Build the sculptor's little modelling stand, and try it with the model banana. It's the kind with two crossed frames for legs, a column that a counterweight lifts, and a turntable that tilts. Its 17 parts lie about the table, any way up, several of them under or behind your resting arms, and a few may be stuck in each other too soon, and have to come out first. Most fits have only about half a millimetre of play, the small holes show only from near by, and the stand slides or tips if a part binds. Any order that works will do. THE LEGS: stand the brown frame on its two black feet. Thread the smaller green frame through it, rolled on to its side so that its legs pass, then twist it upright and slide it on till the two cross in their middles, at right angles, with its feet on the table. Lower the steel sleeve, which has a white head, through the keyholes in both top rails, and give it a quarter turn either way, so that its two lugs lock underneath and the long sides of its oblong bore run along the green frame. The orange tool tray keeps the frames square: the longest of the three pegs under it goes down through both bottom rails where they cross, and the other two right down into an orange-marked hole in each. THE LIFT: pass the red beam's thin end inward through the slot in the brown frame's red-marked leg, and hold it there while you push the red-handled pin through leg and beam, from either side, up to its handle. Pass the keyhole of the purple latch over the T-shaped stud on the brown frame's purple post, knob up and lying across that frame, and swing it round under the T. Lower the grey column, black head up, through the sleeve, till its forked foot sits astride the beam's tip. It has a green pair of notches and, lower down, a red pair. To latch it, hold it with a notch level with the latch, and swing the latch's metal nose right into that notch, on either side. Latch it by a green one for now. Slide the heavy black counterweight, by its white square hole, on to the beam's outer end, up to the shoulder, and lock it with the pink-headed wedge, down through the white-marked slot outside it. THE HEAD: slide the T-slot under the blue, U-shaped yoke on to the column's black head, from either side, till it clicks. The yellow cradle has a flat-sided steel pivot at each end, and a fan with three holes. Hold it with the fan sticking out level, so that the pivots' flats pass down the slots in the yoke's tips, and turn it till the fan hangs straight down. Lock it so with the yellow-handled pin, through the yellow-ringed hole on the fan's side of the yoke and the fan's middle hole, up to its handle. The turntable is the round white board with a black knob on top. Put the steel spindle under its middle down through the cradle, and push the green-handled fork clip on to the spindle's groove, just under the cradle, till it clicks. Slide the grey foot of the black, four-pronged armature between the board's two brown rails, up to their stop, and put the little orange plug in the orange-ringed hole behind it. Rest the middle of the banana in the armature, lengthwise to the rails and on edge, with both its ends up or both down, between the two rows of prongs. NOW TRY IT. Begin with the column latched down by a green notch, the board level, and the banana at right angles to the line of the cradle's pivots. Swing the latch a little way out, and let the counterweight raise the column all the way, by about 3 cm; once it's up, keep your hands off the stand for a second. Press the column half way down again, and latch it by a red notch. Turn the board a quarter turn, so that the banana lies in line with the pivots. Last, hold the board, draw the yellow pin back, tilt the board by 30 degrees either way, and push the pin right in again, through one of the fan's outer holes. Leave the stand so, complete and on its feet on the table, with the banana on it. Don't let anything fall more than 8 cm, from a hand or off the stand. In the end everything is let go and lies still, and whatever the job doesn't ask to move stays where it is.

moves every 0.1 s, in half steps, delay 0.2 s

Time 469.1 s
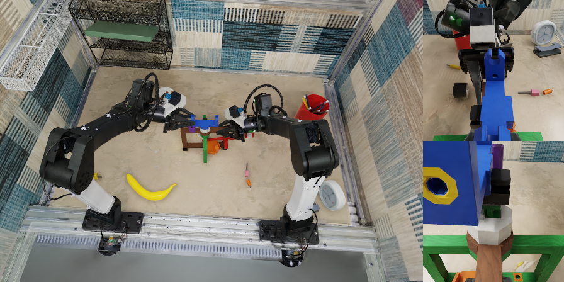C560 R510705377403525496496501600018 L490685376597525499499500400022

L499500508494502498490
L497500512
L497500516
L499500516
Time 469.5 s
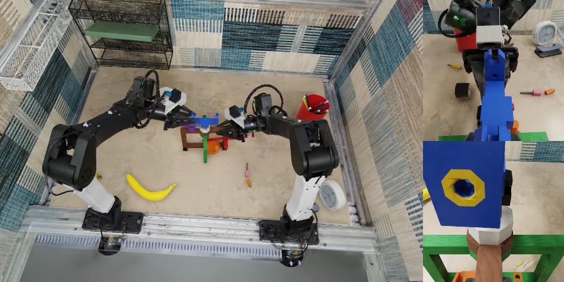C560 R510705377403525496496501600018 L490685377597525498499499400022

L499500508
L499500508
L499500508
L499500508
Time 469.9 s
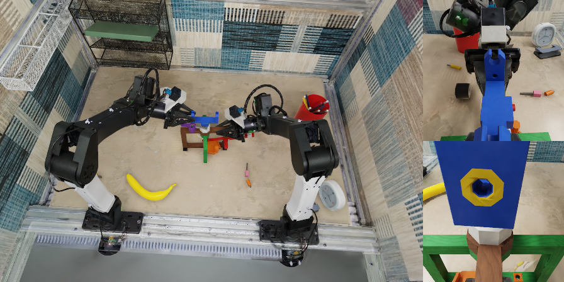C560 R510705377403525496496501600018 L490685379597525497498497400022

L499500508
L499500508
L498500506
L498500506
L498500506
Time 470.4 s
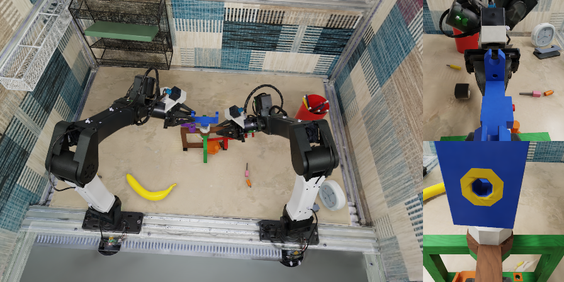C560 R510705377403525496496501600018 L490685379597524497497497400022

L498500506
L498500506
L498500506
L498500506
L498500504
L498498504
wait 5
R500500500500500500521 L500498502500500500521
R500500500500500500521 L498500500500500500521
R500498500500500500518 L498500500500500500518
R498490506 L503506482492504499500
R499486508504500504500 L504510476488506499500
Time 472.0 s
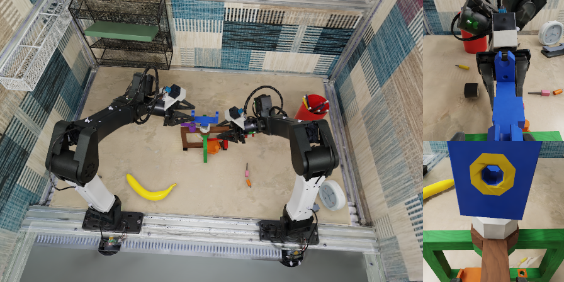C560 R510706376404526496497503600037 L490684382597525501500502400041

R499486508504500504500 L504510476488506499500
R507484509504500504500 L488504475488508499500
R517482511504500506500 L472500474488508499500
R525480510504500506500 L458494475488506499500
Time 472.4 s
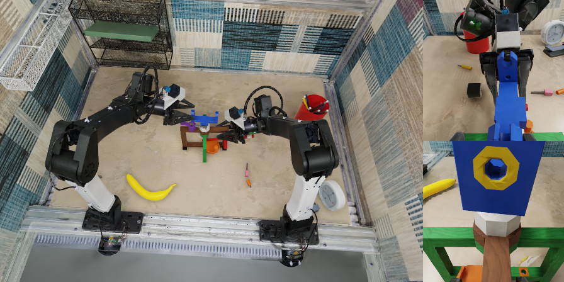C560 R510706376404527496497503600037 L489684382597525501501503400041

R529478506502498506500 L456486479490506499500
R526480500502496506500 L462482477492508497500
R520480494500496506500 L474480470492510495500
R511486493498496504500 L485486467490510495500
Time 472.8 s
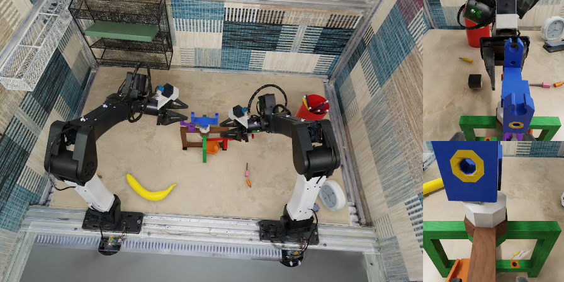C560 R514705378404527498499501600037 L483685383596527502502501400041

R511486493498496504500 L495490466489510493500
R514484497498496506500 L502488470489510493500
R518482497498496506500 L504488474491508493500
R520486496496498506500 L504486476491508493500
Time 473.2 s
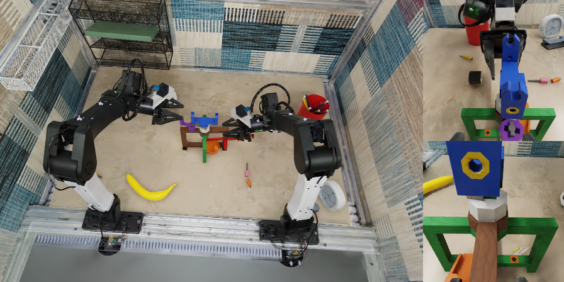C560 R516704378404527498498500600037 L480684382596528501501501400041

R518488495496498506500 L504486476491508493500
R511490493496498506500 L502488480492506495500
R508490495496496506500 L503490486496504496500
R502488496496496506500 L501492490
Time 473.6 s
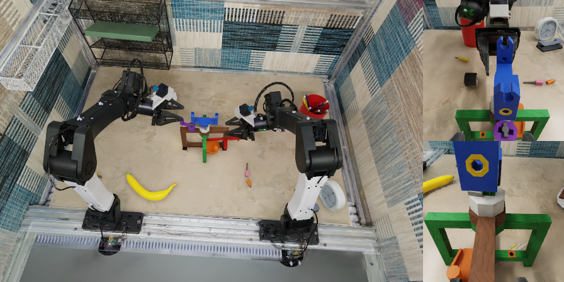C560 R519703378404527498498500600037 L480684381597526499499498400041

R502488498496498506500 L502492494
R502490496496498506500 L502494496
R502490496496498506500 L502496498
R500492498498498506500
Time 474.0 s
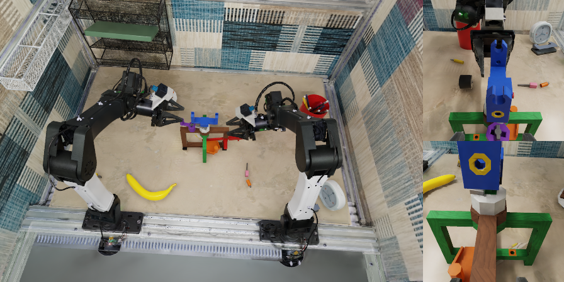C560 R519703378404527497497500600037 L480683379597525497498496400041

R500494500
hold
hold
hold
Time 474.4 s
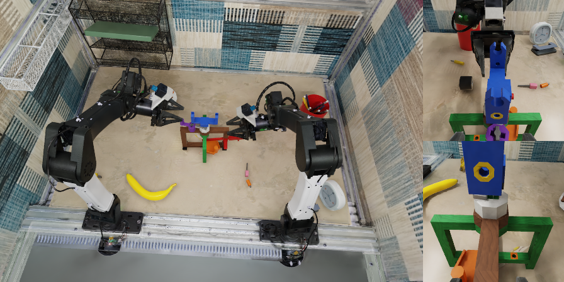C560 R519702377403525496496500600037 L480683379597524497498497400041

hold
hold
hold
R512486503492506495526
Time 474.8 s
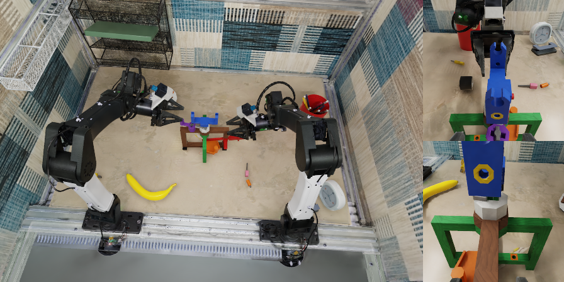C560 R519702377403524496496501600037 L480682379597524497498497400041

R524472502483510487526
R529468508476514482513
R527470506472516476500
R518478503470514472500
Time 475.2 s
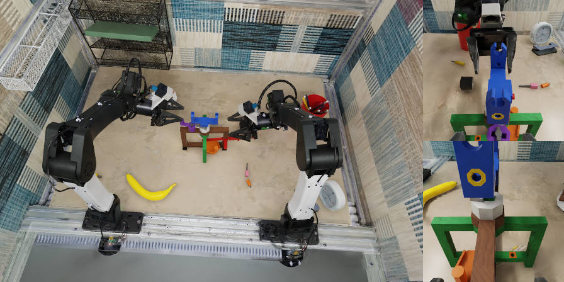C560 R521700379403525497498505600063 L480682380597524497498498400041

R516484503467514468500
R515488507463516467500
R513496507461518465500
R511506507457518461500
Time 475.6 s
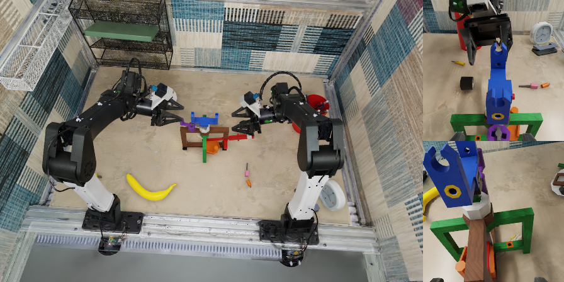C560 R524696382406534499505517598063 L480682380597524497498498400041

R511514509455520459500
R511522511455520459500
R508532505452522458500
R508536505452524458500
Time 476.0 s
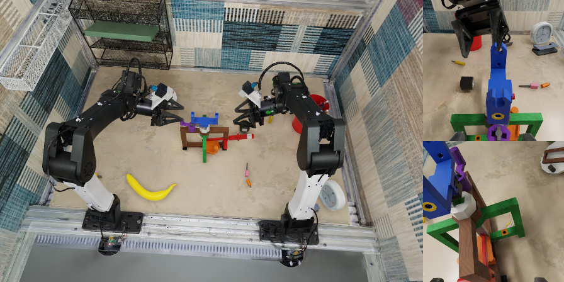C560 R526693386412547501518531593063 L480682380597524497498498400041

R510536505454524457500
R513534507456526457500
R513536507458526457500
R512536505462526457500
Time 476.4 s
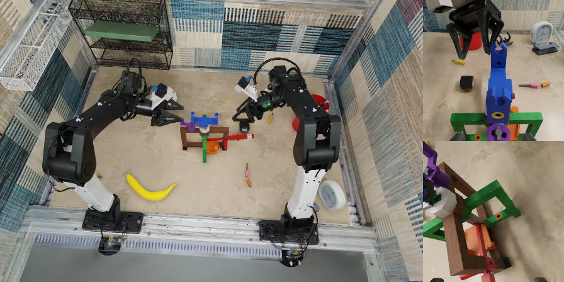C560 R526695389419559499531543585063 L480683380597525497498498400041

R514536503465526459500
R516534503469526458500
R516534505471528460500
R517536507471528458500
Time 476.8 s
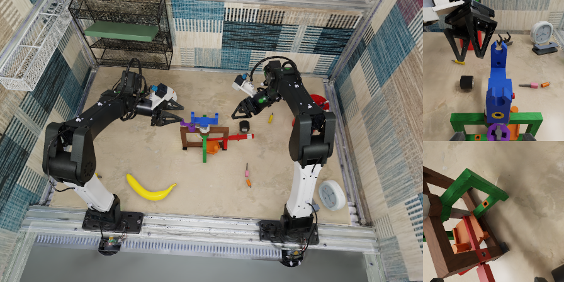C560 R527699392431572497550551570063 L480683380597525497498497400041

R517536507473530458500
R521538508472530456500
R523540506474532454500
R525540508476534454500
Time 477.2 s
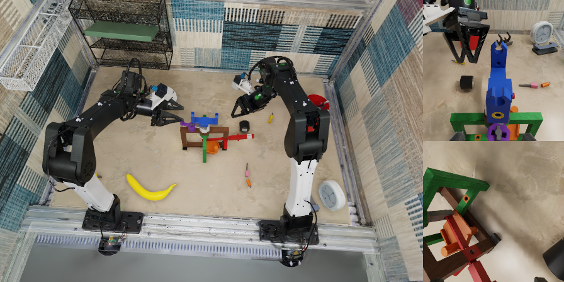C560 R528702394441580495564551558063 L480683380597525497498497400041

R527542506478536452500
R529542506480536451500
R531540508482536451500
R533542507484538451500
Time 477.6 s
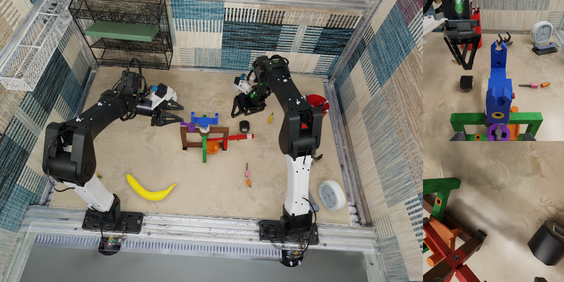C560 R531708397457590493582542539063 L480683380597525497498497400041

R533540507486538449500
R526530502489528461500
R526526502493524462500
R526524500493522464500
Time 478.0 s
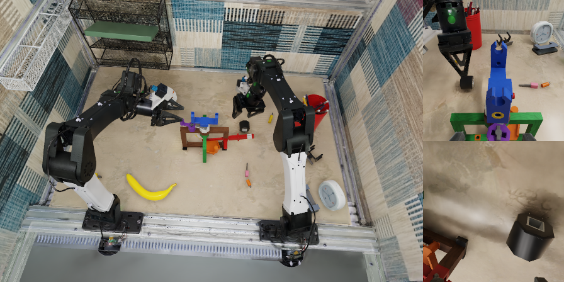C560 R534713400473596491593529521063 L480683380597525497498497400041

R524522502495522466500
R518518501498514472500
R518518497498512474500
R518516499498512474500
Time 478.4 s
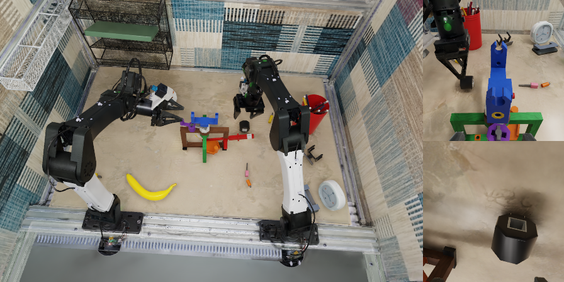C560 R536716401483598490598518510063 L480683380597525497498497400041

R518518503498514472500
R518522503498514472500
R516518499500512474500
R514510497500506480500
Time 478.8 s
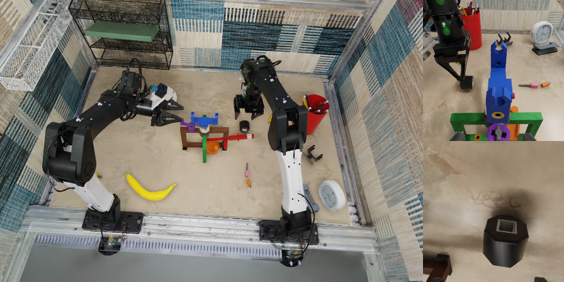C560 R537718401489599490599512503063 L480683380597525497498497400041

R512506497501504484500
R510504497501502486500
R510504495501500486500
R510504495501500486500
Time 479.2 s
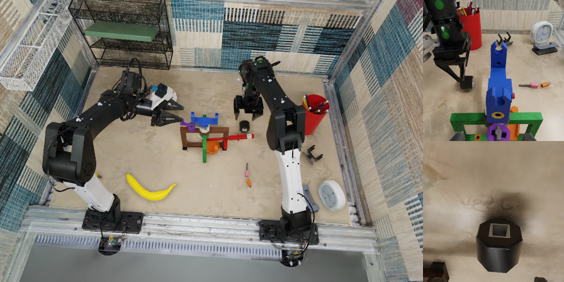C560 R538720401492599489600508499063 L480683380597525497498497400041

R508504495499498488500
R506504496499498492500
R506504496
R504504498
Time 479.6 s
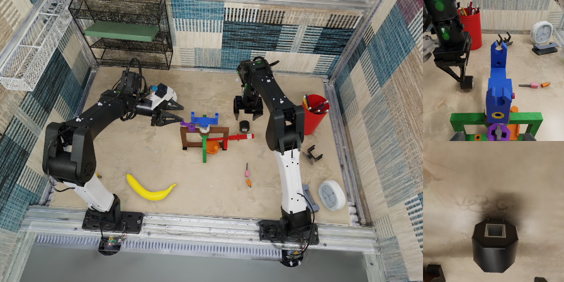C560 R539720401497599490600503500063 L480683380597525497498497400041

hold
hold
hold
hold
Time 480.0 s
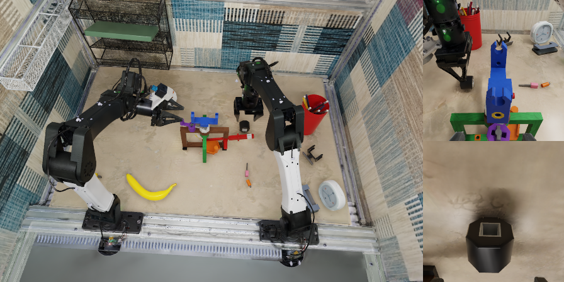C560 R540720400499599489600501500063 L480683380597525497498497400041

R498498502
R498496504
R498496502
R498496502
R498518500498500500500
R498534498496502500500
R500542494494502498500
R500546494494502498500
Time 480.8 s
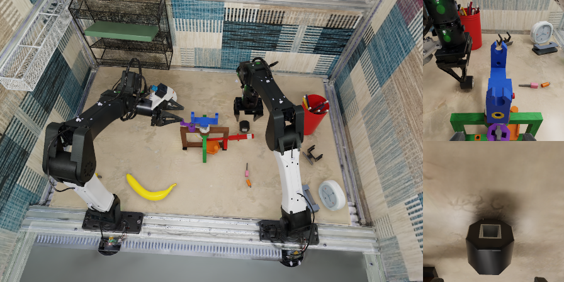C560 R540721401499599489600501500063 L480683380597525497498497400041

R498542498
R498542498494500500500
R496538498
R498530498
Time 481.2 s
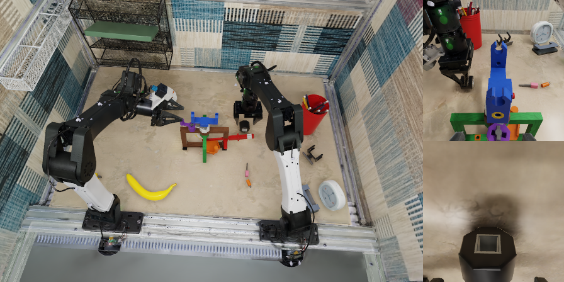C560 R540726400500599487600500500063 L480683380597525497498497400041

R498528496
R498528496
R498532494
R498530494
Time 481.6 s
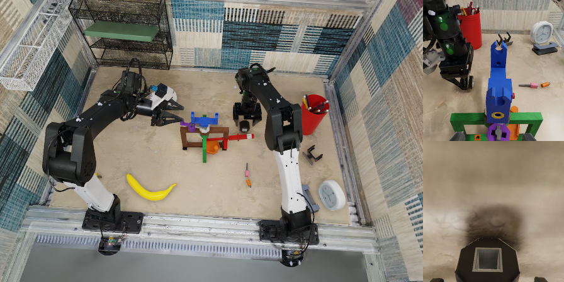C560 R540729400500599487600500500063 L480683380597525497498497400041

R498524496
R498516498
R498512498
R498512496
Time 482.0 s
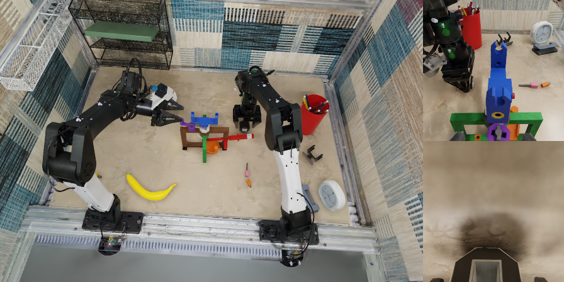C560 R540732400500599486600500500063 L480683380597525497498497400041

R498512494
R498510494
R498508494
R498506496
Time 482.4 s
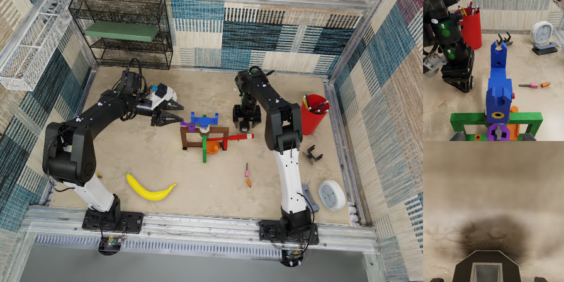C560 R540732400500599487600500500063 L480683380597525497498497400041

hold
hold
R500500500500500500460
R500500500500500498460
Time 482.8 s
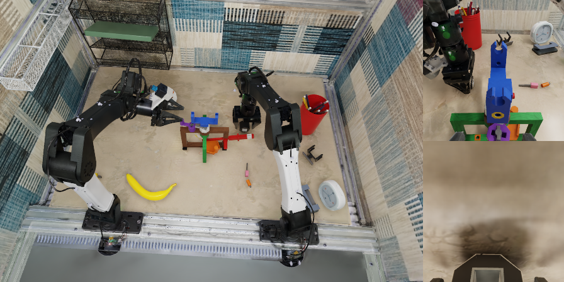C560 R540733399500599485600500500063 L480683380597525497498497400041

R500500500500500498460
R500500500500500498460
R500500500500500498460
R500500500500500498460
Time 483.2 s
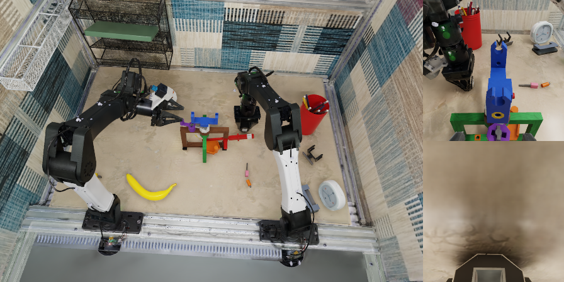C560 R539733399500599485600500500042 L480683380597525497498497400041

hold
hold
hold
hold
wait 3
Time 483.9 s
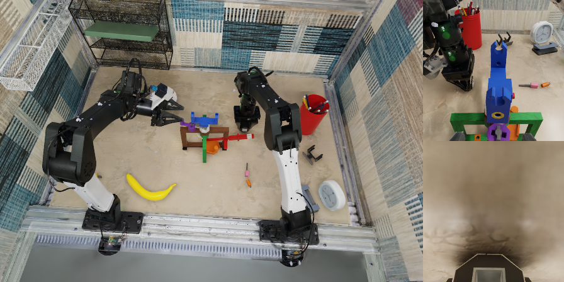C560 R539733399500599485600500500042 L480683379597525497498497400041

R500476500 L497490492489492509500
R500452500 L497478484479486518500
R510434499502512500490 L494472474472478526500
R520416498506526498490 L496470472468474529500
R530408496510540497490 L496478472467470533500
R536398495514548495490 L496486474465468535500
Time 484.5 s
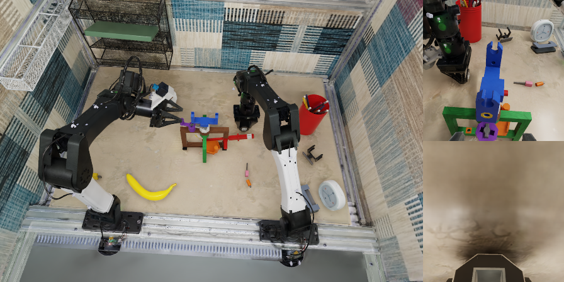C560 R539732399501599484600499498042 L480680376595532500504489401041

R536388495518552497490 L498496474467466537489
R540380493520556494490 L500502474469464539489
R541384487520558494490 L504508474475460540493
R541394483518558495490 L506510479479456540500
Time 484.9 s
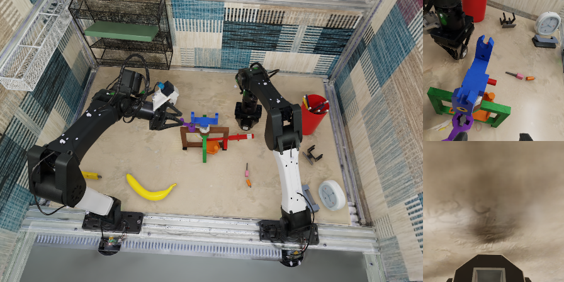C560 R541726398501599484598496478042 L480677369588547506519476405034

R538404477518558495490 L513512489489454537500
R538408479517558493490 L518516501495452533500
R536412479519560492490 L525516512502452526500
R537414481522560494490 L528516522508454519500
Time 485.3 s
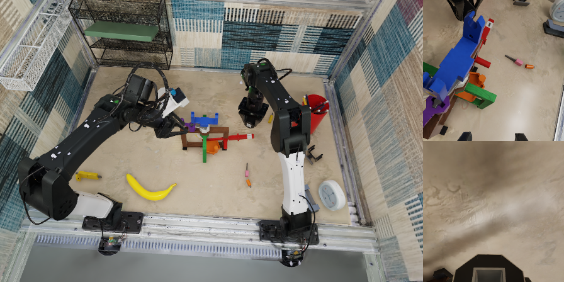C560 R544718395501599486588493454042 L484679361576564512537472412031

R536418477522560494490 L536514527513454513500
R537422481522560494490 L545512533519456507500
R535430485524560494490 L563504531524456498500
R533436485524558494490 L575500534525454492500
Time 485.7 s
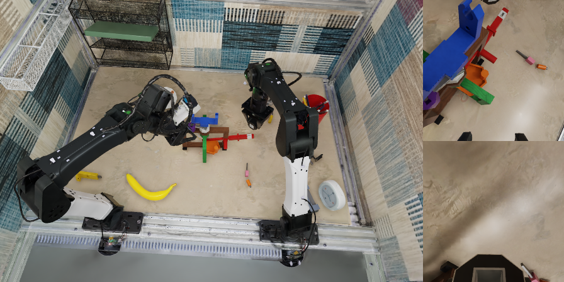C560 R547712390501599488573491432042 L490682358565572523553478418031

R529444492522544496490 L557496538521462490500
R528448494522542496490 L561498539521462484500
R528452494522542496490 L567500535522462480500
R529454492520540496490 L570500526520466480500
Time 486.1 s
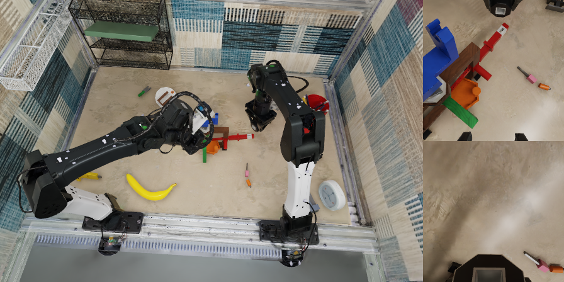C560 R549709386502599490555491417042 L500684357562569537563484424031

R529456492522540496490 L581498516520466474500
R528460494524542496490 L584496519520462468500
R528462496522538496490 L574494520520464468500
R526468496522540496490 L573496512517466467500
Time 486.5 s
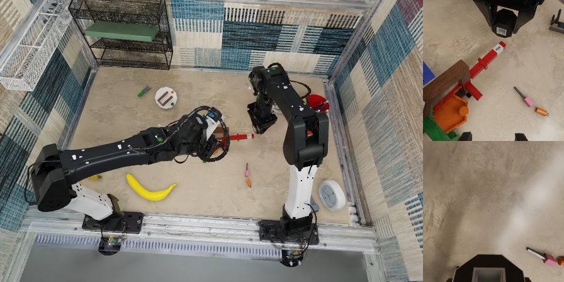C560 R550709383502600491540491409042 L511686355562562548569485430031

R524476498522542498490 L571494510517464463500
R524488494522544496490 L573498506515462459500
R522494496522542496490 L570506502513462457500
R520504500524540496490 L563510505510462455500
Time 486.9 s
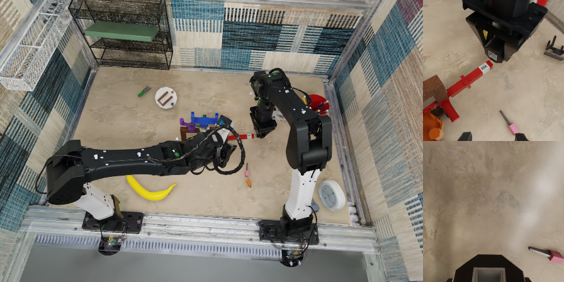C560 R551712380503600492523491403042 L522689353563551558575480437031

R516514505524538496490 L555510506510462455500
R515498513524528498490 L547514508508462453500
R514478521524518498490 L541518509506460453500
R512462525524510500490 L533530513506460453500
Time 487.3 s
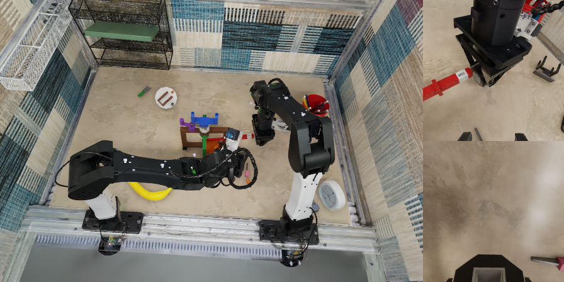C560 R553719376504600491506491401042 L533694349563539568578470445031

R514460521520508498490 L525536516504460454500
R515458515518506499490 L518544525504460454500
R515458513518504499490 L508542527502460456500
R513462511516502499490 L502528526503466464500
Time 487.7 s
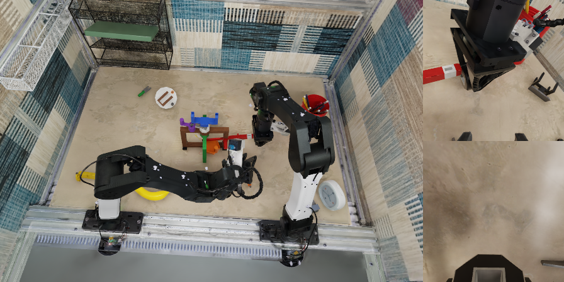C560 R553721377503600494501494400042 L539702349558528577579457456031

R511474507512502499490 L498516526503470468500
R508490503 L498506526504474472500
R506502502 L500510526504478474500
R502504500 L498516524502480480500
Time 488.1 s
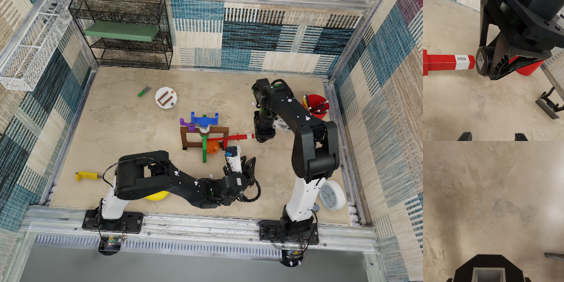C560 R554715379503600501500501400042 L540709351551521584578448466031

L498516522503482484500
L498512520503484486500
L498512520503484486500
L496516522501484488500
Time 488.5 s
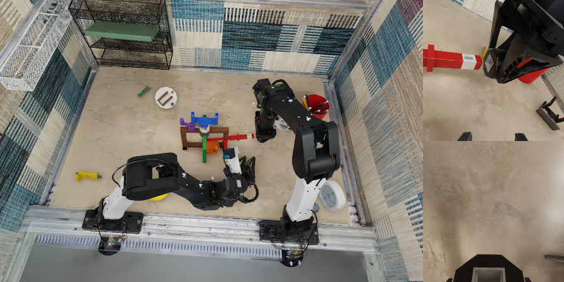C560 R554715379504600501499502400042 L540712353547517586576442470031

L496520522501484490500
L496514520501486492500
L495510518501488492500
L495506516502490494500
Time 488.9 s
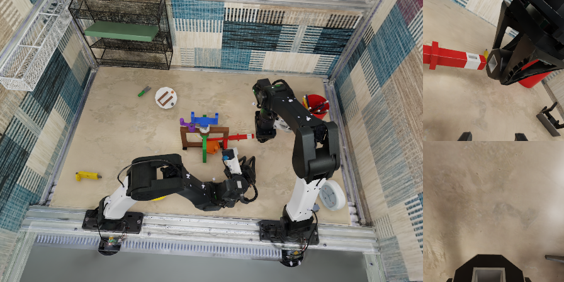C560 R554715379504600502499502400042 L540714354545516588575439472031

L495506516502490496500
L495508516502490496500
L495508516502490498500
L495508512502492498500
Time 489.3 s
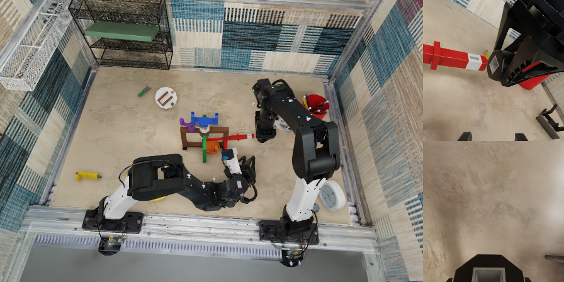C560 R554715379504600502499502400042 L540713354545515588574438473031

L496506506
hold
hold
hold
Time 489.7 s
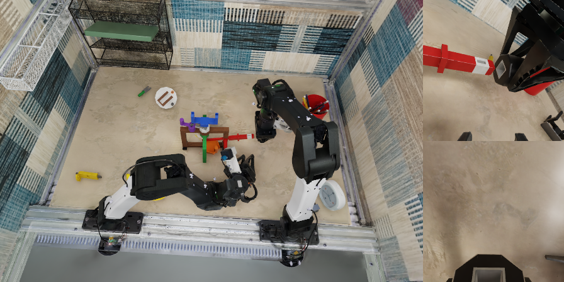C560 R554715379504600502499502400042 L539715356541514590574437476031

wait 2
R494502500
R488504499500498500490
R482504499
R484504499502496500490
R486504499
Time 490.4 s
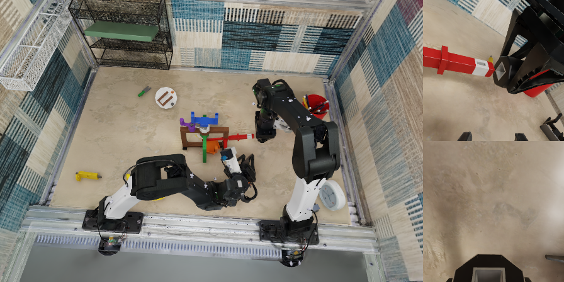C560 R554715379504600502499502400042 L539714356541513590574437476031

R490504501
R494502500
R494500500
R496500500
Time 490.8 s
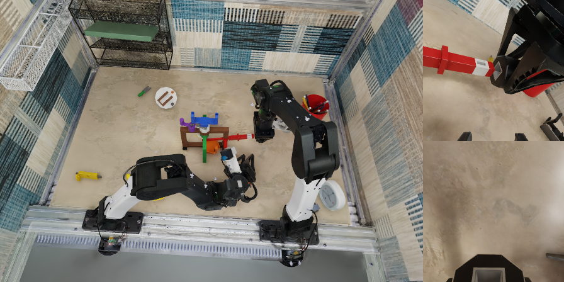C560 R553716379504600502500502400042 L539714356541513590574437476030

hold
hold
hold
hold
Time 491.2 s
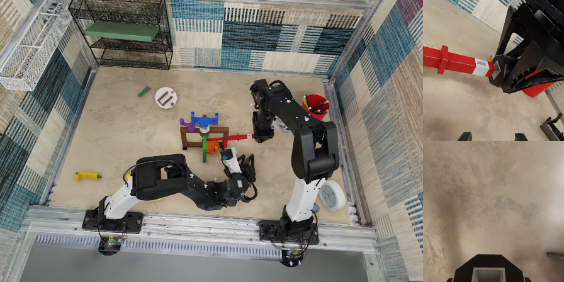C560 R552716379504600503501503400042 L539714356541513590574437476030

R500502500
R498502500
hold
R498502500500500498490
R494502498
R492504501
R488504499
R486506501
